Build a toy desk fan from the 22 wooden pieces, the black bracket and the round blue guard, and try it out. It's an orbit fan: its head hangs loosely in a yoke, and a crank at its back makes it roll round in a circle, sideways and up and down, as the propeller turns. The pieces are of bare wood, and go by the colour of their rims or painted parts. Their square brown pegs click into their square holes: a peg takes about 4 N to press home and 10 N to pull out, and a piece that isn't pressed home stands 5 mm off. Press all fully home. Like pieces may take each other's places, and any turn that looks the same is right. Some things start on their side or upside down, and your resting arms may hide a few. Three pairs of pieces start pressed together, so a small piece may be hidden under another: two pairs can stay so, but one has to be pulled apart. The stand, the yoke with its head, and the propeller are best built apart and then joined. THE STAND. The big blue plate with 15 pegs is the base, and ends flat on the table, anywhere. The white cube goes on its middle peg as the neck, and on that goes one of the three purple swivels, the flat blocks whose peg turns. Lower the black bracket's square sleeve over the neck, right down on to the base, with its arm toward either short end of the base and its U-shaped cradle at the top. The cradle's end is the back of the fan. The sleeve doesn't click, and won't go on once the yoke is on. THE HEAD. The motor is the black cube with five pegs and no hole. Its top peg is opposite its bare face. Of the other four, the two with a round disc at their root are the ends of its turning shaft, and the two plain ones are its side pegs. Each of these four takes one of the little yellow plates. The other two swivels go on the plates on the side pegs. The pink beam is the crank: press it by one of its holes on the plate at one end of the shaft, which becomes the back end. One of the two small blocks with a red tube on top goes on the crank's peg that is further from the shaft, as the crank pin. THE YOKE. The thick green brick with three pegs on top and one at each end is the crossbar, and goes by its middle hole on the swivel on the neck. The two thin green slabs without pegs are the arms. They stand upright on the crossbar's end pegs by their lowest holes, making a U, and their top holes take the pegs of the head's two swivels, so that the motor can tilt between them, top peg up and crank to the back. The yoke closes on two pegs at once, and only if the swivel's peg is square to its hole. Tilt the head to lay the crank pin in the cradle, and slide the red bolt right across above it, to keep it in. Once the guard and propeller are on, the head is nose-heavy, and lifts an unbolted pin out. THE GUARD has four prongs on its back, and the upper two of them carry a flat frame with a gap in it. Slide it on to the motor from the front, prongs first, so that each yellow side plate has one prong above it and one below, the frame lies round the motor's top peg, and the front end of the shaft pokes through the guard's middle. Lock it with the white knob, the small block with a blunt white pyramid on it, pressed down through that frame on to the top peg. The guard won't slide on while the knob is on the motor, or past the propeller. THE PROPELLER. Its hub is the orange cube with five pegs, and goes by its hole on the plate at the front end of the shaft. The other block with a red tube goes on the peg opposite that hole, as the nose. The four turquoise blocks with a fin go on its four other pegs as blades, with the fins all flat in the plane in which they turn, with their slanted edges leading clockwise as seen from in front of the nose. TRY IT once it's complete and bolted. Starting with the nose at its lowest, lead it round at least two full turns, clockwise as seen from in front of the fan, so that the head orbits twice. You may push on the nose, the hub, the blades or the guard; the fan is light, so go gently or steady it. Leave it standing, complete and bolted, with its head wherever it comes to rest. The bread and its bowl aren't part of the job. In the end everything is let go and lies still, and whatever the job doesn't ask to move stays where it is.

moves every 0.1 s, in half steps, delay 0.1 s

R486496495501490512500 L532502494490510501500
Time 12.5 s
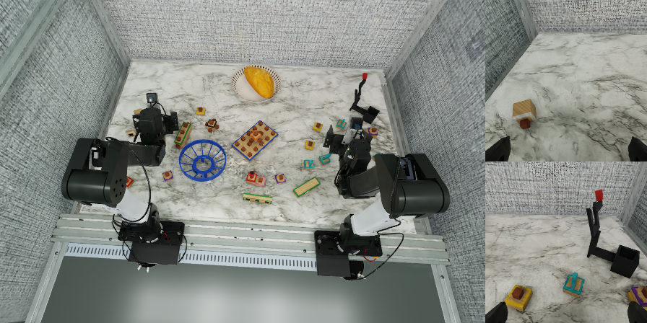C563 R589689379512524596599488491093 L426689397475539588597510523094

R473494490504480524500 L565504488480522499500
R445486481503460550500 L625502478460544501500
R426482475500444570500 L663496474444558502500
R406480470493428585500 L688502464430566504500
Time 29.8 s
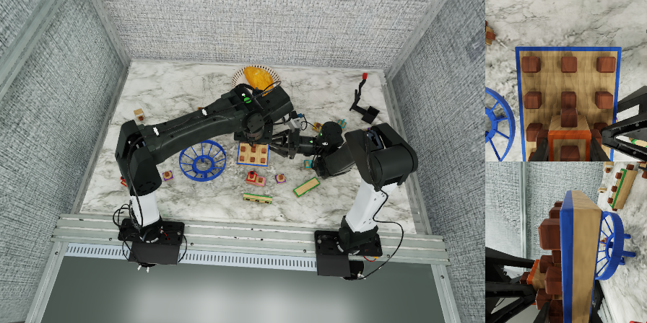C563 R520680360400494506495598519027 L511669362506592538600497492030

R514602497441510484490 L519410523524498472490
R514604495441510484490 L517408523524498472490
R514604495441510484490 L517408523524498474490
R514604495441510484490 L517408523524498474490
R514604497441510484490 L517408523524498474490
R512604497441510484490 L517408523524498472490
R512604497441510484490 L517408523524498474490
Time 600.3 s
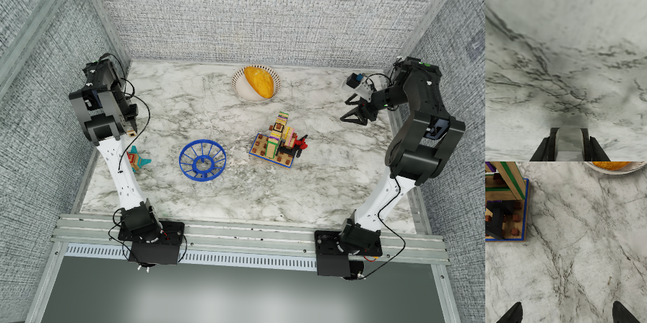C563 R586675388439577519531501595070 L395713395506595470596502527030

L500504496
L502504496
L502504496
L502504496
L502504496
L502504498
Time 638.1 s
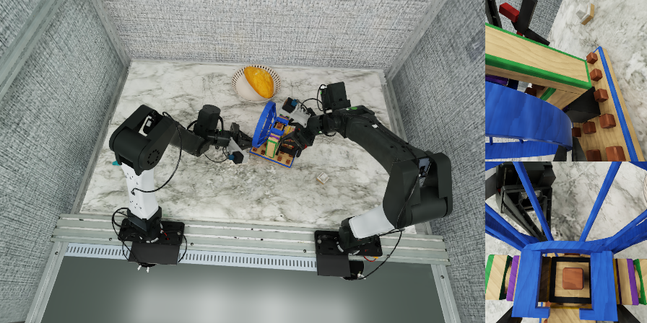C563 R536680371434572521530500595070 L511697368596529505476586454004

R500504502
R500504502
R500504502
R502504502
R502504502
R502504500
R502504500
hold
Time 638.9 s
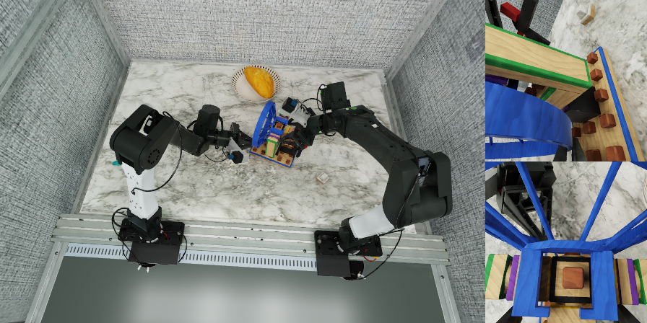C563 R536680371433572521530500595070 L511697368596529505477586454004

R502504500
hold
R502504500
hold
R502504500
hold
R502504500
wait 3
R502504498
L500500500500500500516
L500500500500500500516
R502504498 L500500498500500500512
R506504498 L498506494
R506504498 L496508494494500502500
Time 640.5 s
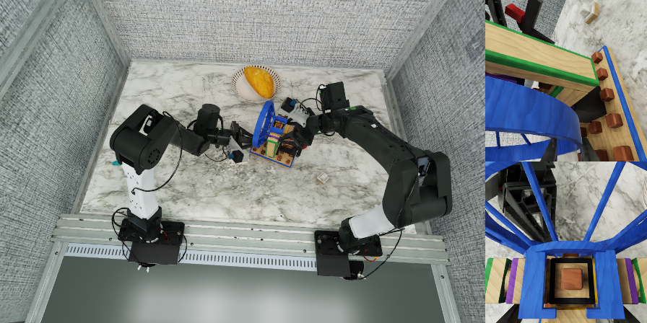C563 R536680371433571521529499596070 L511696369596527505478587456019

R506504498 L496508494494500502500
R506504498 L496508494
R506504498 L498508494
R506504498 L482504493
R506504498 L470498494
R506504498 L463494492
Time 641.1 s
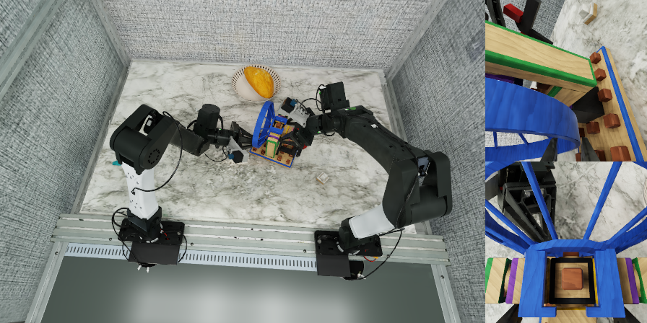C563 R536680371433571521529499596070 L511697368596528504477586454019

R504502498 L468490496
L474486496
L475490492
L473490492
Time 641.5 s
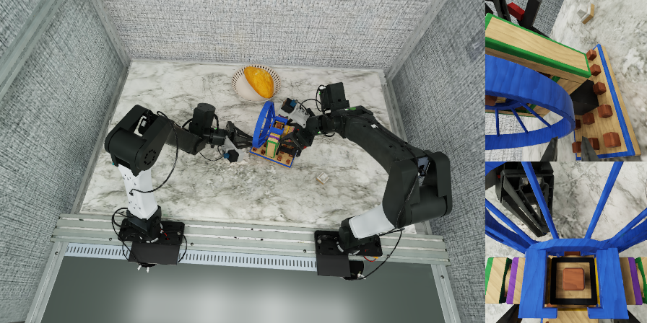C563 R536680371433572520529500596070 L507696368596529505477586454019

L472490494
L474488496
L476490494
L479492491
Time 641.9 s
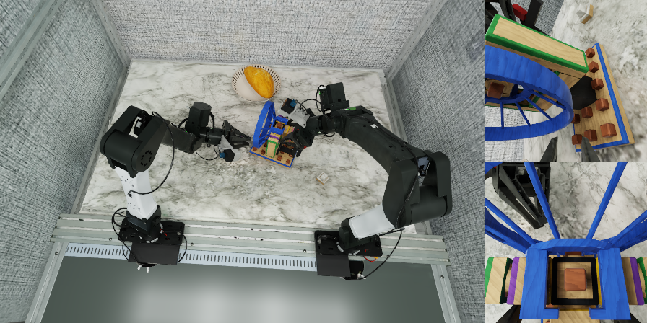C563 R536680371434572520529500596070 L504695368596528505477586454019

L483494491
L488496493
L490496495
L492494495
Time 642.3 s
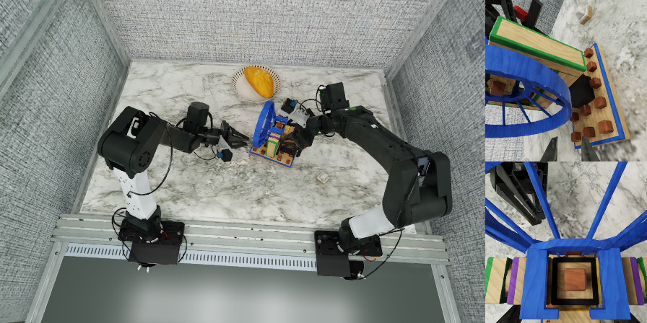C563 R536680371434572520530500596070 L503695368596529504476586454019

L492494495
L492494497
L494494496
L496496498
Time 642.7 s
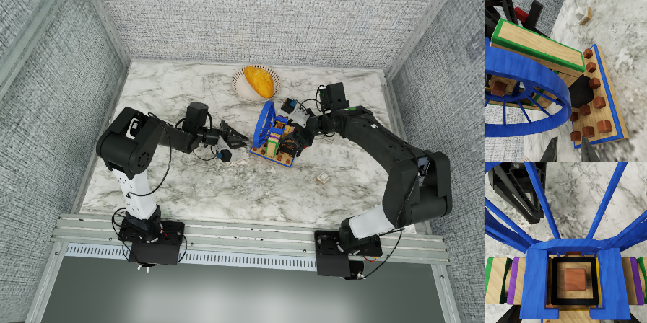C563 R536680371434572520530500596070 L502694368596528504477586454019

hold
hold
hold
hold
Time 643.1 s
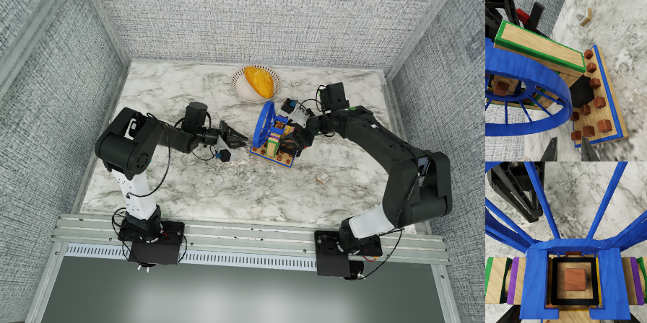C563 R536680371434572520530500596070 L502694367596528504477586454019

R508490497 L502496506488496493500
R518480493 L505492512475494486500
R535460486 L509484521450496473500
R547440483 L516482529430498464500
R572416465504502500500 L530476532414506463490
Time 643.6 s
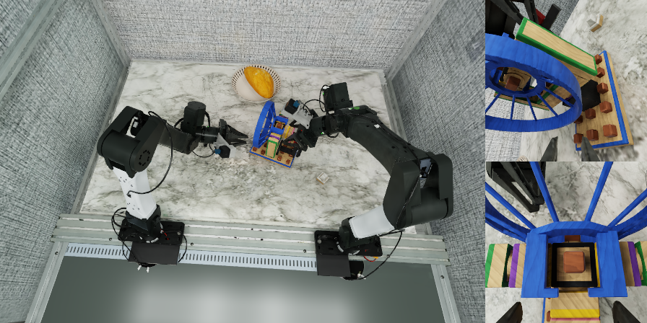C563 R540679369435573520531502595070 L502693369598522503484580442019

R593408444502504496500 L544456537409514462490
R609456413491516485500 L566448530438514470487
R613508393480526475500 L581456511465510480493
R599582385470532470493 L576470495481506489500
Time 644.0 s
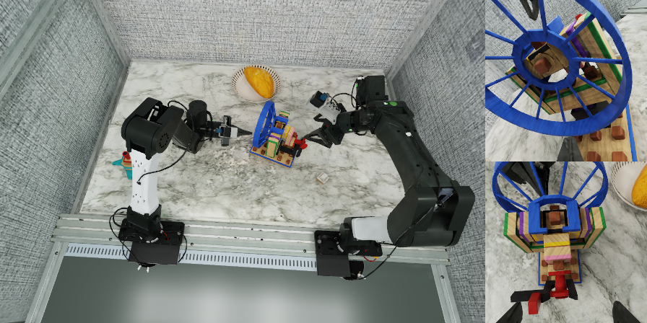C563 R558666362442576530542496591070 L509689375600504494492551415000

R591632392464536466493 L564484494492502495500
R578662409466534466492 L537500510494496498500
R574662429472532468495 L519508519496492500500
R559634456485524477492 L511512519496492500500
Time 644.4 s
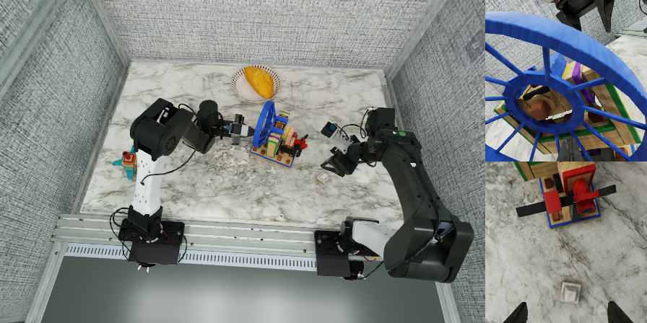C563 R570690344459589521556506583060 L516686372599502488489550414000

R549604481497516482494 L511514517496492500500
R532554502505510490500 L511514517496492500500
R519524513508504494500 L511514517496492500500
R511504515508500495500 L509510513498494500500
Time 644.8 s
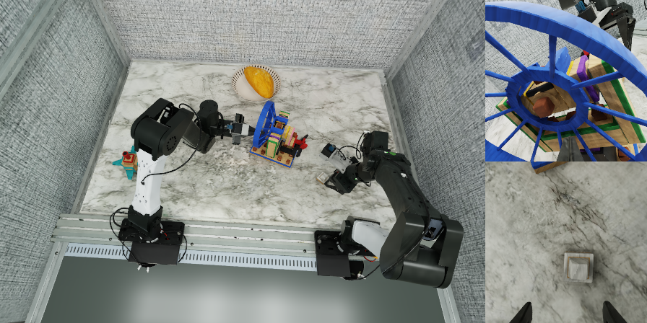C563 R575702340466592520562506578054 L516687373600502490490548413000

R506504508 L506502508
R506506502 L504496504
R504506500 L502496500
R504506500
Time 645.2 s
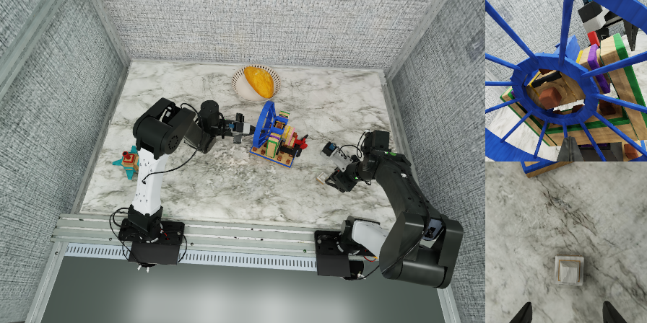C563 R576702342467592523562503578054 L517687375600502493493548412000

R502506498
R500506496
R500504496
hold
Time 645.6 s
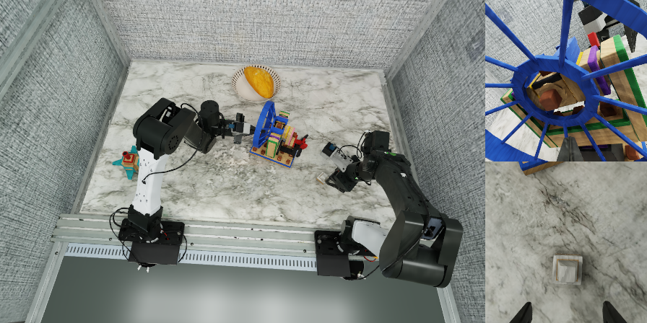C563 R576702341467592522562503578054 L517687375600502493493548413000

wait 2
L504502504
L509502509500498502500
L514502507
L518504501
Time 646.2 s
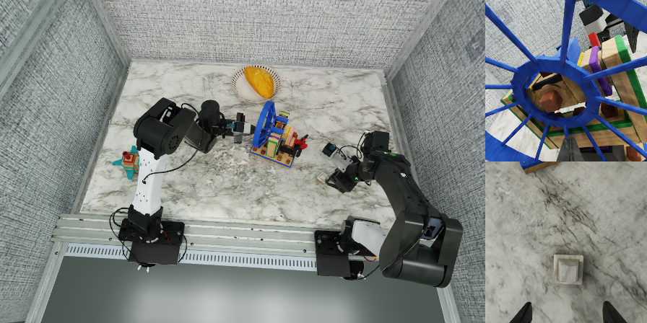C563 R576702341467592522562503578054 L517687375600502492492548413000

L514506499
L510506499
L508506501
L508506501
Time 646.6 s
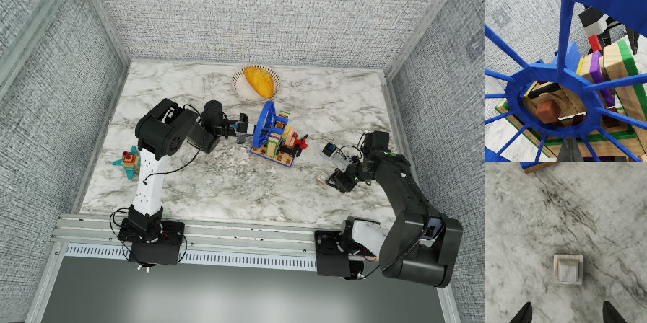C563 R576702341467592522562503578054 L520687374600502492492548413000

L510506499
L510506501
L508506501
L506506504
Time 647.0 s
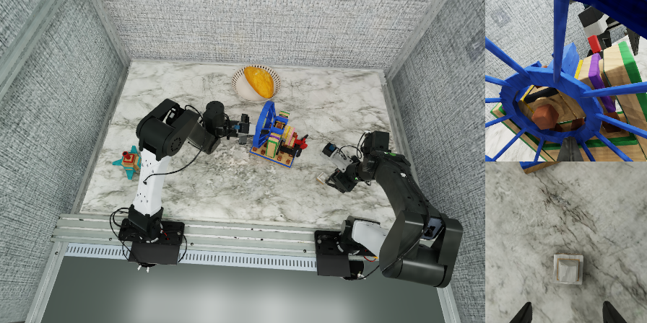C563 R576702341467592522562503578054 L521687373600502492492548413000

L504506502
L502506504
L502506504
L502506504
L502506504
L502506502
L502506502
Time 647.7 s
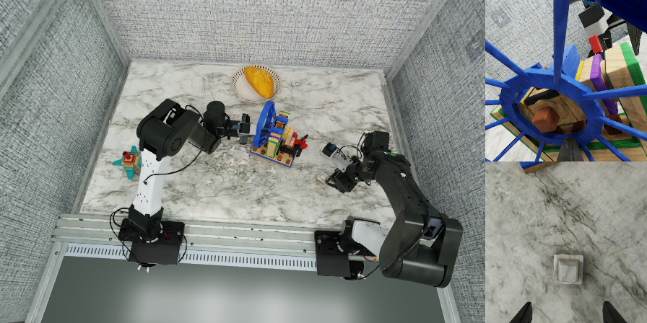C563 R576702341467592522562503578054 L522687374600502493492549413000

L502506502
L500506502
L500506500
L500506500
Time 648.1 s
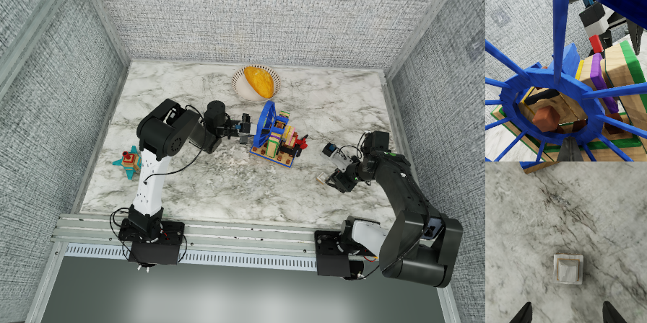C563 R576702341467592522562503578054 L522687374600503493492549413000

L500506500
L500504500
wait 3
R494508504
R491518509500502500500
R483536517500504500500
